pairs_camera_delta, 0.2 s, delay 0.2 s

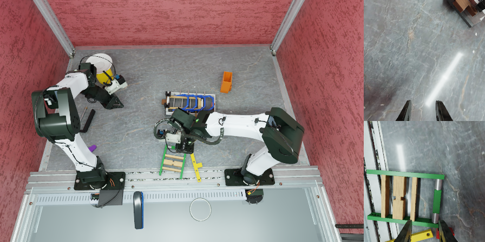R -11 111 900, -34 46 82, 10 -85 52, 35. L -283 -78 987, 50 29 82, 61 55 -57, 29. Camera 917, 0 -46 -89

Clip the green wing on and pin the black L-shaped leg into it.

R: position x=-10 y=-14 z=+5 rotation rx=+4.2 ry=+2.4 rz=+4.4 grip=-1 | L: position x=-82 y=+30 z=-17 rotation rx=-10.0 ry=-17.6 rz=-8.9 grip=-1
